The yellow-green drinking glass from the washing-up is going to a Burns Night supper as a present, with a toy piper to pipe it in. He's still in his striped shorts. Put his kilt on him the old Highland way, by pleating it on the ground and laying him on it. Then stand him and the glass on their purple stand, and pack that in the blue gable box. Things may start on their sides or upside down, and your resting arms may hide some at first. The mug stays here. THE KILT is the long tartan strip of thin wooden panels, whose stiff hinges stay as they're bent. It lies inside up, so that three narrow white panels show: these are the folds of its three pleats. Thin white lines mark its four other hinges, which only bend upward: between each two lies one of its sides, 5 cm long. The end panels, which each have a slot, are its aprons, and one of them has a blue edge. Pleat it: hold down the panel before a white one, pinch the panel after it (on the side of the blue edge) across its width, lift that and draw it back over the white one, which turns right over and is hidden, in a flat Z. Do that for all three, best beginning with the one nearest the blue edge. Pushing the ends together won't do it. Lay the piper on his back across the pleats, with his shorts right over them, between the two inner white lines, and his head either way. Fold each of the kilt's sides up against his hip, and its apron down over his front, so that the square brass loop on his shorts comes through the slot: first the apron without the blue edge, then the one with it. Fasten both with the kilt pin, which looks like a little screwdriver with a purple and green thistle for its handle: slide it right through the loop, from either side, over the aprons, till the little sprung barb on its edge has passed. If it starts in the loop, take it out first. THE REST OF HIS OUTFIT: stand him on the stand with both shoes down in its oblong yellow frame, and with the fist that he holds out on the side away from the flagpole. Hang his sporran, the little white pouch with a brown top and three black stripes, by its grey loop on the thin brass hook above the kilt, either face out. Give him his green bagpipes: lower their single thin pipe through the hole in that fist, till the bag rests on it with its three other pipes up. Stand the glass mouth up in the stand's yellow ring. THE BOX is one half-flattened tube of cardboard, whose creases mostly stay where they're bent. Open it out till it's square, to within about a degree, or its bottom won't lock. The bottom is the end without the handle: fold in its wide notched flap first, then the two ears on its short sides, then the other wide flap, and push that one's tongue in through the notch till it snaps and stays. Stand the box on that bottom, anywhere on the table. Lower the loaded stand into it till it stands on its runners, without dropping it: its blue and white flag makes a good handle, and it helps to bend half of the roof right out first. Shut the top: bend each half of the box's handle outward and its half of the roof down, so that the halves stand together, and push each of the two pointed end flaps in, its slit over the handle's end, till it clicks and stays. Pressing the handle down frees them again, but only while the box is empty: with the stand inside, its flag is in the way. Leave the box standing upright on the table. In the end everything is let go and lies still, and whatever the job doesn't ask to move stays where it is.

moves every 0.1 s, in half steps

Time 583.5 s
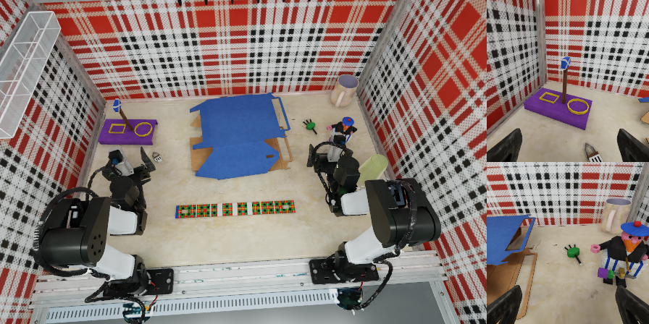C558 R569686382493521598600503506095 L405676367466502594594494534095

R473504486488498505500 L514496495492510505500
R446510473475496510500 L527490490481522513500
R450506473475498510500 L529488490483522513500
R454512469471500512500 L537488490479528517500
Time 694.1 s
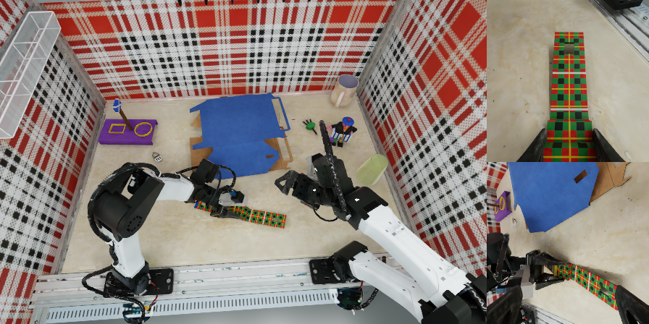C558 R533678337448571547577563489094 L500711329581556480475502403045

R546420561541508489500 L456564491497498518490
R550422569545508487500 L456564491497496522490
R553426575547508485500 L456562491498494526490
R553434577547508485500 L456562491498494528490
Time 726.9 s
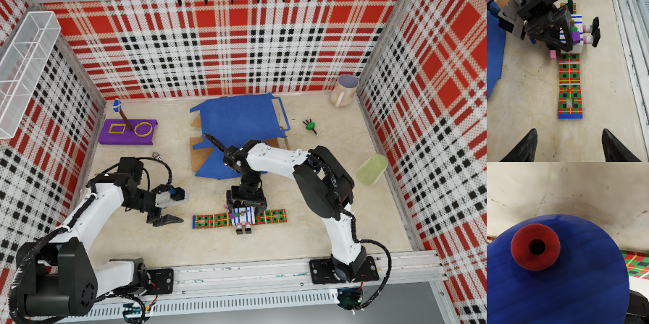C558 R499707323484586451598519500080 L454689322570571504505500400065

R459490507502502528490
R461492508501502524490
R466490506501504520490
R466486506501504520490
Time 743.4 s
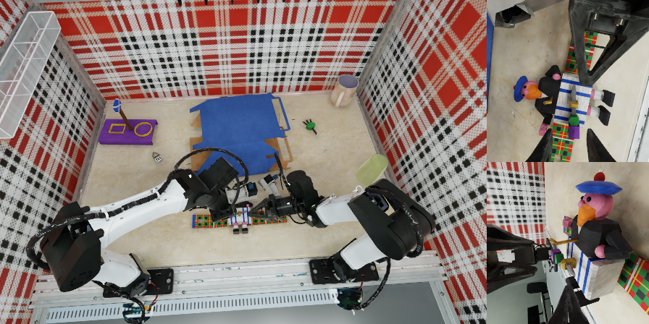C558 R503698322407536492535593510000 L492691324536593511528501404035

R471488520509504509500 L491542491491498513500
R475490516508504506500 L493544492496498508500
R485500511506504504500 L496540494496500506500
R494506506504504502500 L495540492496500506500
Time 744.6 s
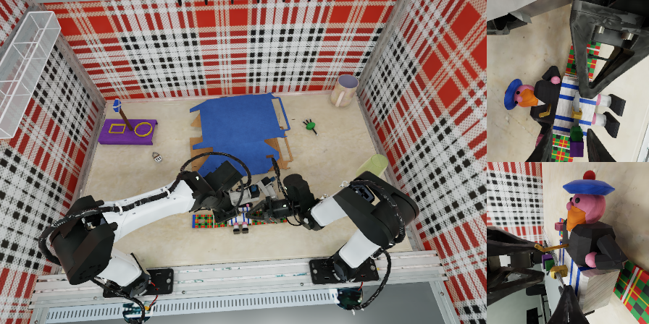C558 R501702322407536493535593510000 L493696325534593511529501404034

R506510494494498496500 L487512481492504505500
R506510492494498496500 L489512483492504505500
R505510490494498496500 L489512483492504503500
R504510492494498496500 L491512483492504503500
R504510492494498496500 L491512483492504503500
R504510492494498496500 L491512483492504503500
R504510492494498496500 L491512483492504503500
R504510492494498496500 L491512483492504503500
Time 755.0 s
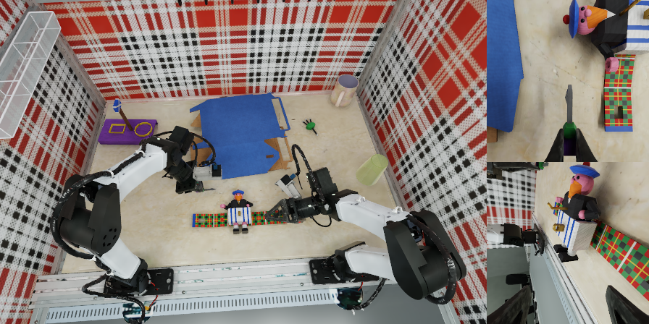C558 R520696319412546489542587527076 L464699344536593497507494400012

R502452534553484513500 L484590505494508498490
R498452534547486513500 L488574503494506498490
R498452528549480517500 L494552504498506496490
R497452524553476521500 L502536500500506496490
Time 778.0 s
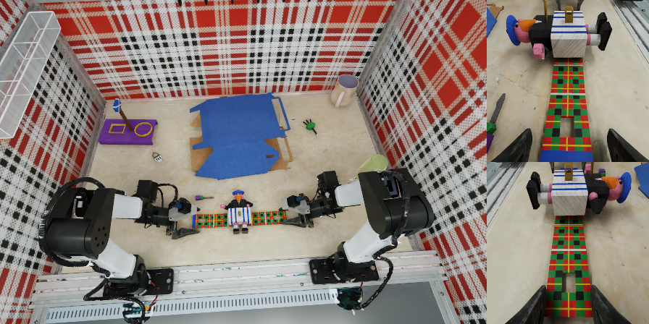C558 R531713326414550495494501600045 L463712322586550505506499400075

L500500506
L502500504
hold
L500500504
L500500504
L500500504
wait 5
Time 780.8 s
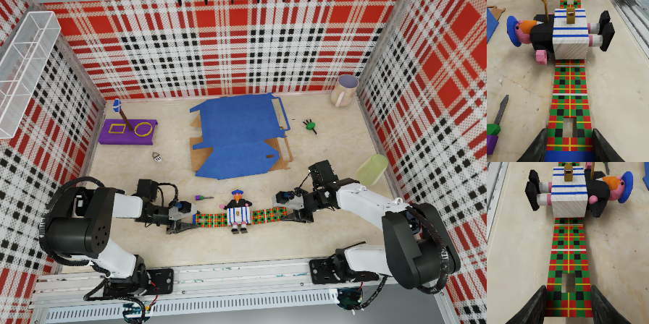C558 R529703326432573496495500600045 L463712322586550506506501400045

R495476486496500440490
R497476486496502438490
R495476486498502438490
R495478486498502438490
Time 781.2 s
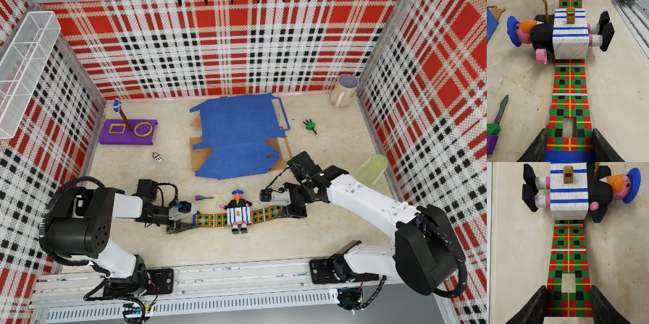C558 R526697326455589498495500600045 L463712322586550506506501400045

R493482486498500438490
R493482488498500438490
R493484488498500436490
R491486487498500436490
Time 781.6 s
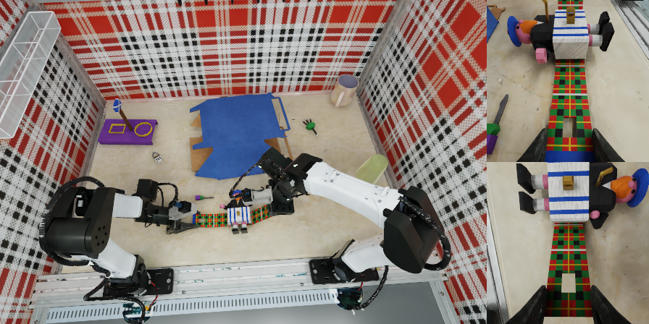C558 R521692326482598498494501600045 L463712322586550505506500400045

R491486487500500434490
R491484487500500434490
R491484489502500434490
R491486489502500434490
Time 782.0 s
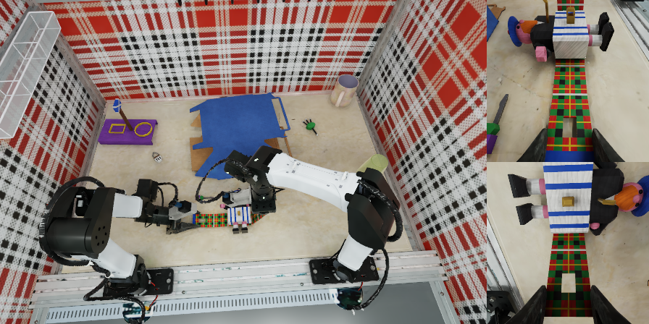C558 R514690325511599499494501600045 L463712322586550505506499400045

R493490490502500440490
R497490492501500446490
R502492492501500454490
R508492493502500462490
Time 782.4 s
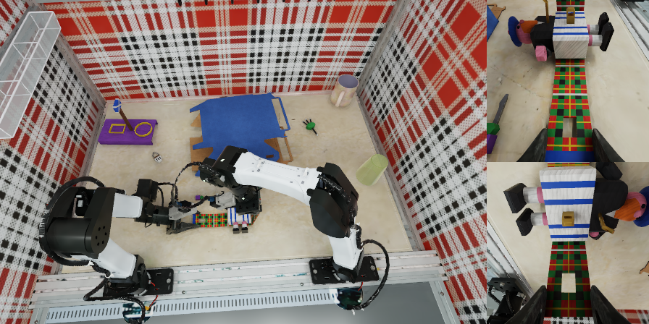C558 R509689325533594500494502600045 L463712322586550505507499400045

R516492493502500472490
R522494493501500478490
R518496495501500484490
R512500495501500486490
R508502497503500488490
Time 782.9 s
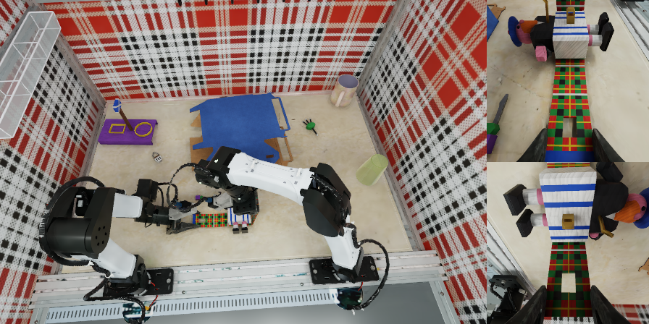C558 R508689325534594500494502600045 L463712322586550505507499400045

R502506498502500492490
R500506498502500492490
R500506498502500492490
R500506498502500492490
R500506498502500492490
R502506498502500492490
R502506500502500494490
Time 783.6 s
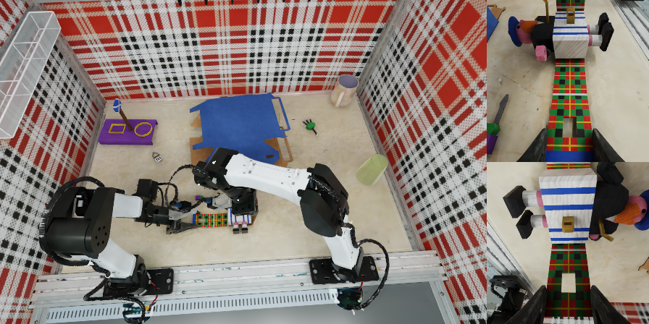C558 R508689325536593501494501600045 L463712322586550505506500400045

R504504500
R504502500
R504502500
R504502500
R504502500
R504502500
R504502500
R504502500
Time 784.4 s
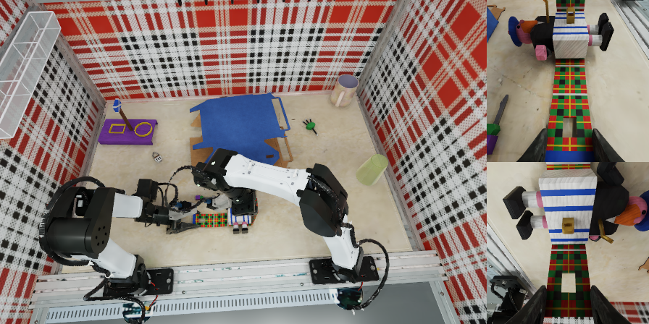C558 R508689325536593501495501600045 L463712322586550505506500400045

R504502502
R504500500
R504500500500500498540
R504500502500500498540
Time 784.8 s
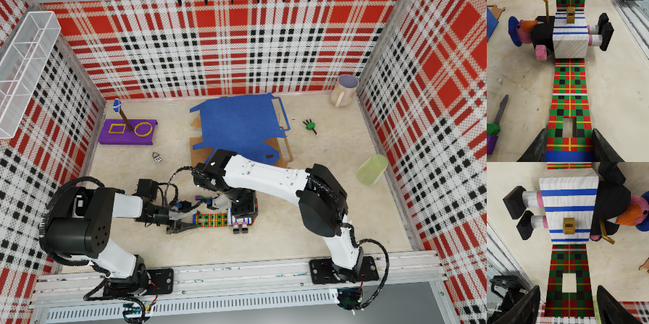C558 R508690324537593501494501600070 L463712322586550505506500400045

R504500502500500498528
R504500506
R504500506
R504498506
R504498506
R503498508
R514502503497500516500
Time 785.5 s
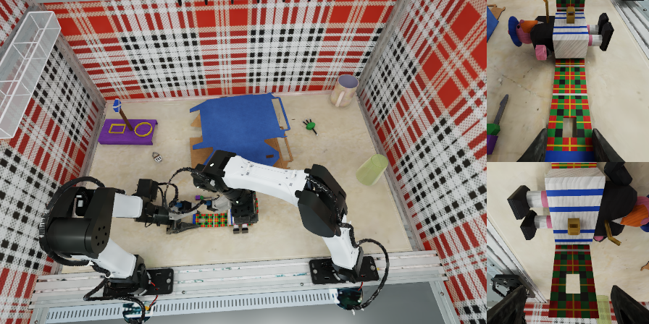C558 R508690324538593501494502600085 L463712322586550505506500400045

R526508498492500530500
R532508494489500543500
R522496503492500558500
R507494514500498566500
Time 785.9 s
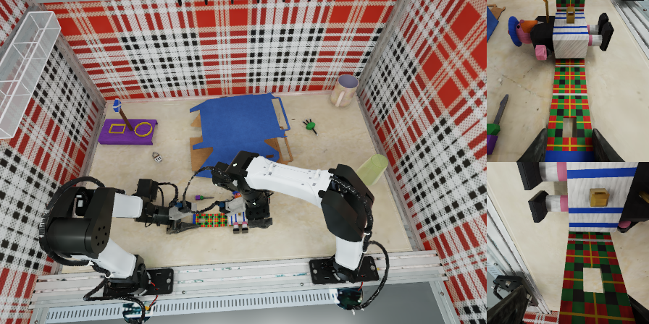C558 R517692320525597492496509600085 L463712322586550505506500400045

R499502516502496564500
R495504520504496562500
R493504522506496563500
R493500524508496563500
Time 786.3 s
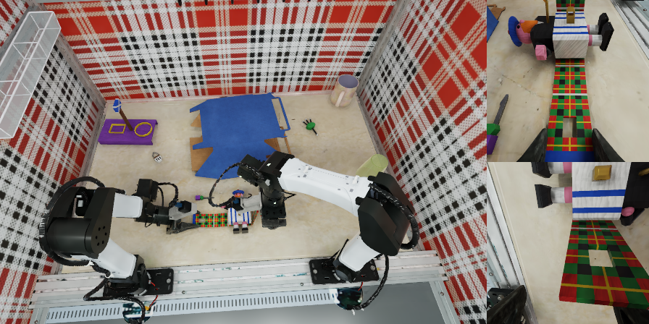C558 R523694320498599489495511599085 L463712322586550505506500400045

R489496523508496559500
R483492523511494551500
R477492523510494539500
R475490520510494527500
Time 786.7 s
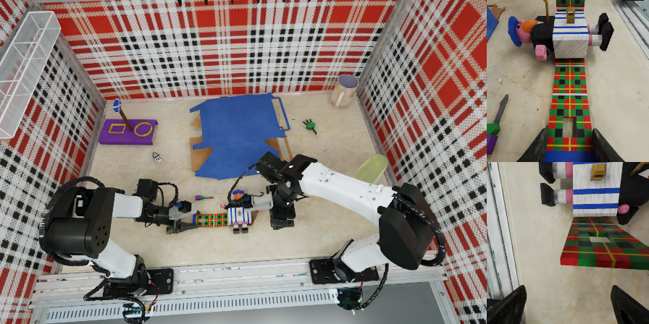C558 R523695320484598489493510599085 L463712322586550505506500400045

R477490519511496521460
R483490517509498517460
R487492517509500515460
R489490517509500513479
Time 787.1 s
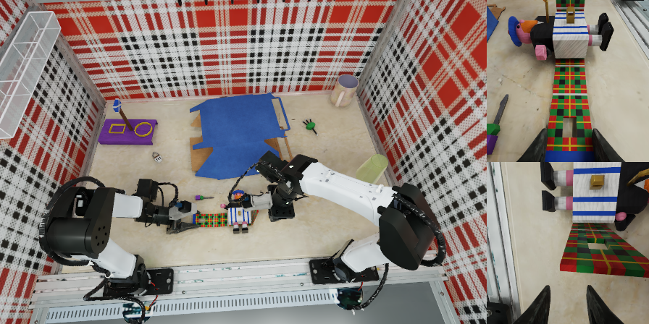C558 R522695320482598489491510599032 L463712322586550505506500400045

R489490517509500513488
R489490517509500513500
R489490517509500513500
R489490517509500513500
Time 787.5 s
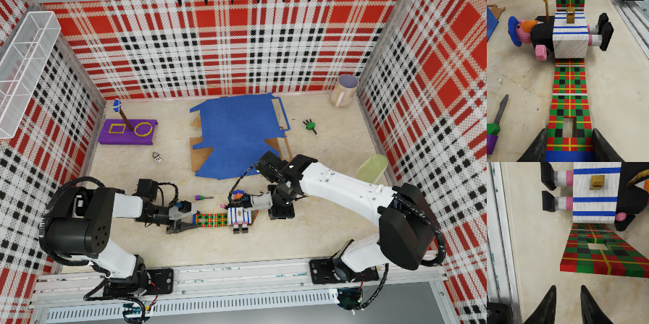C558 R522695321481598489491509599026 L463712322586550505506500400045

R489490517509500513500
R489490519511502509500
R491492521512504505500
R493494522510506499500
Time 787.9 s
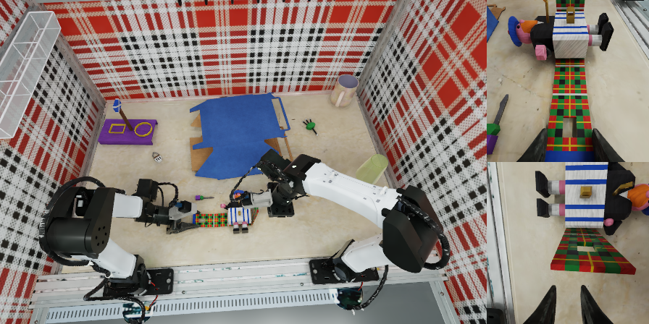C558 R521693322477597493491505599026 L463712322586550505506500400045

R497494524510508497500
R497494522510506497500
R497494520508506497500
R495494518508506499500
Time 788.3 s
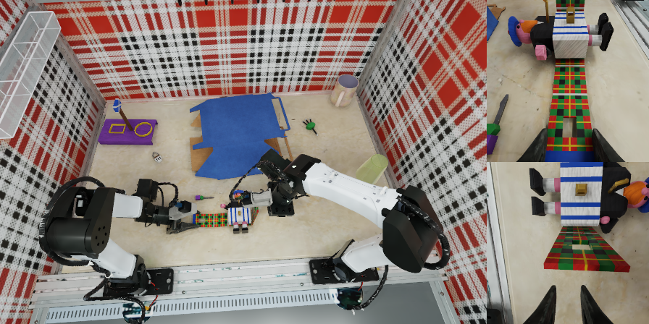C558 R521694323478597495492504600026 L463712322586550505506500400045

R495494518506506498500
R495494516506506498500
R495494516506504498500
R493494516506504498500
R495494516506504498500
R495494516506504498500
R495494516506504498500
R493494516506504498500
R493494516506504500500
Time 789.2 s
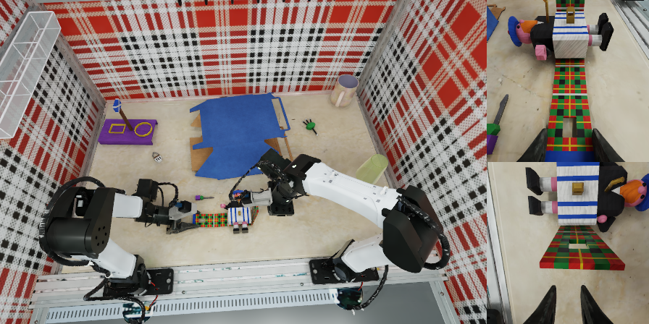C558 R521693324479598496493503600026 L463712322586550505506500400045

R495494514
R495496510
R495496510
R495496510
R495496510
R495496510
R495496510
R495496510
R495496510
R495496510
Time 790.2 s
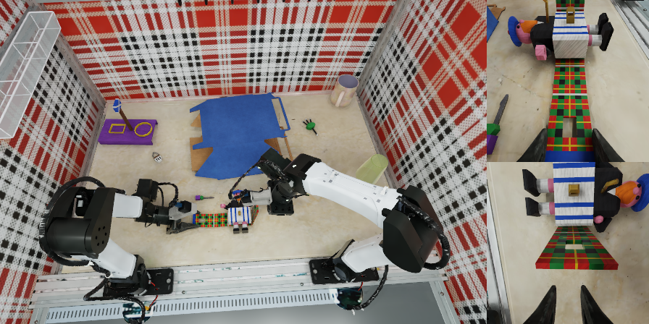C558 R521693325478598497494502600026 L463712322586550505506500400045

R496498508
R498500504
hold
hold
R486506503500500496500
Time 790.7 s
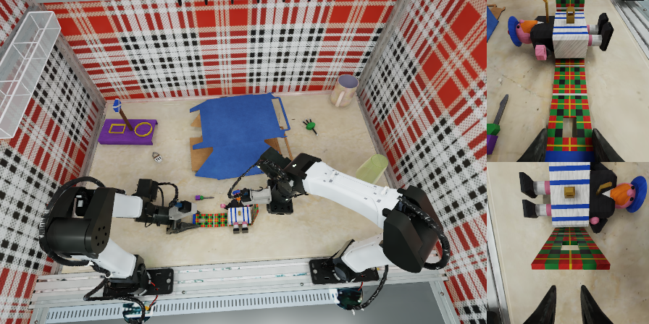C558 R520693326478598498494501600026 L463712322586550505506500400045

R470508504500500492500
R460510504500500492500
R460510502500500492500
R472510494499502490500
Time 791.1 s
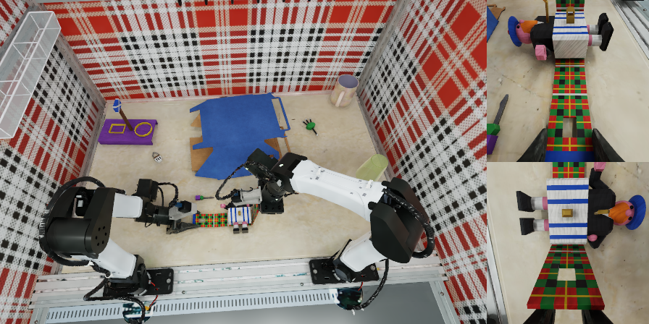C558 R514694326482598498493501600026 L463712322586550505506500400045

R479508491497500488500
R463504488492500500500
R447500485489498511500
R451502481489500519500
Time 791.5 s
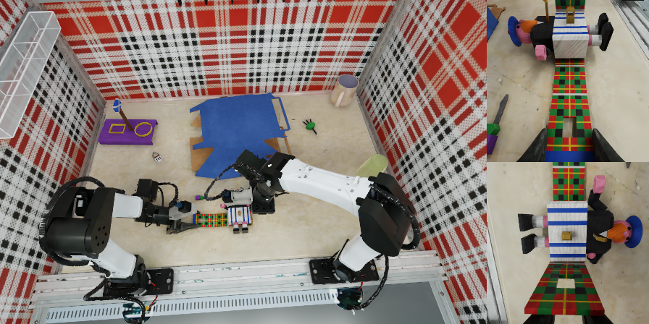C558 R508694325481598497493502600026 L463712322586550505506500400045

R457506475488500525500
R461510478490500527500
R461516480492498528500
R459516481494498530500
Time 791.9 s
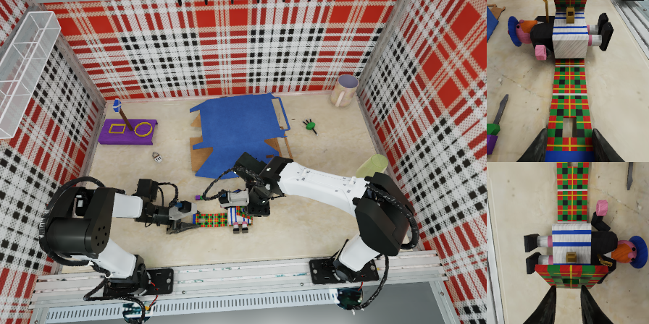C558 R503697324472596494493504600026 L463712322586550505506500400045

R457514483494498534500
R463518490496498534500
R466518496496500534500
R474518498496500526500
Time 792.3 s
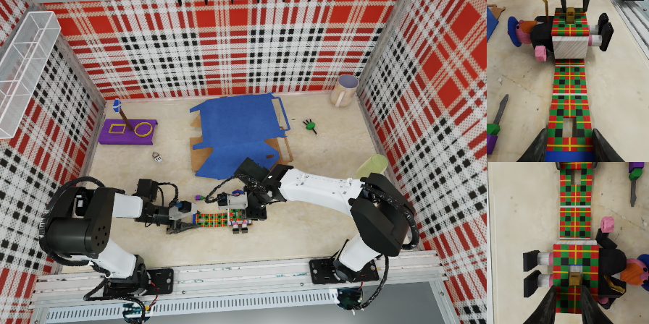C558 R499700323460591493493504600025 L463712322586550505506500400045

R480520497497500518500
R488522495495498510500
R497528492496498506500
R501532490494498502500
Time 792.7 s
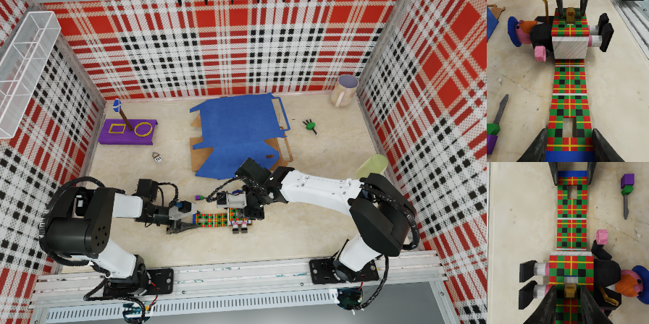C558 R496701324454589494493503600025 L463712322586550505506500400045

R505532490494500500500
R509532489492500498500
R510524495498500496500
R510516501504500496500
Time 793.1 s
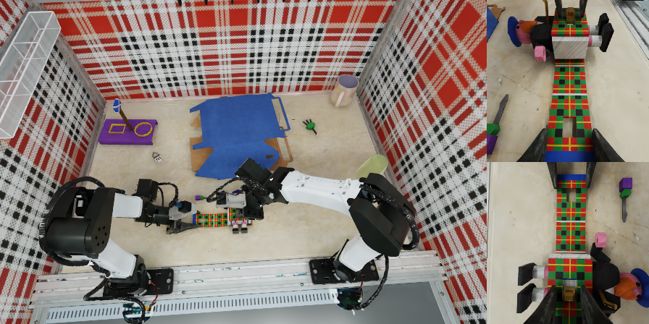C558 R495701324453588494493502600025 L463712322586550505506500400045

R510516499504500494500
R510516499504500494500
R512516501
R512516501
R512516501
R512516501
R512516501
R512516501
R512516501
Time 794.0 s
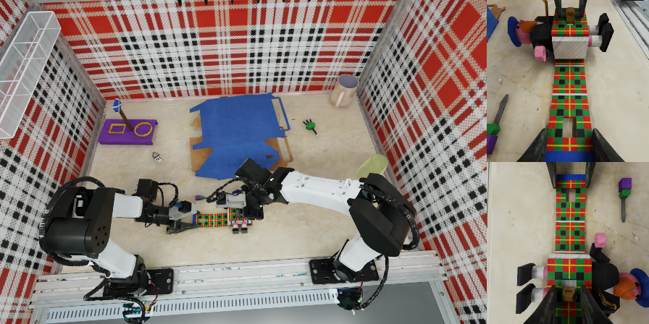C558 R495701324453588495493502600025 L463712322586550505506500400045

R512516501
R510516499
R510516499
R510514501
R510516501
R513482491494498498500
R513450481490494499500
